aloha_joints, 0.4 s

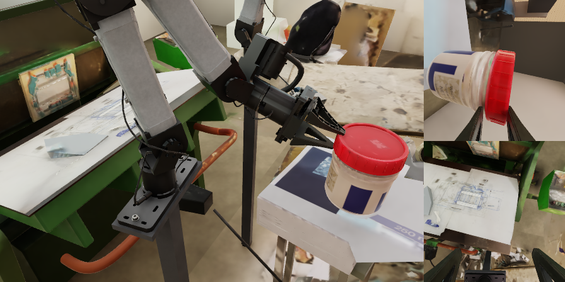R joints -12 77 98 -83 -5 -12, 279 -352 416, 48 0 -88, 2 -100 1, 92. L joints -130 77 19 26 50 -68, -286 166 207, -93 7 -35, -36 -5 93, 32. Camera -283 706 559, 33 -75 -58, -93 -37 -4
[-2.266, 1.349, 0.323, 0.447, 0.867, -1.186, 0.35, -0.207, 1.349, 1.711, -1.449, -0.094, -0.209, 1.00]

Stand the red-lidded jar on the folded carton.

[-2.262, 1.314, 0.358, 0.477, 0.932, -1.197, 0.11, -0.207, 1.349, 1.711, -1.449, -0.094, -0.209, 1.00]
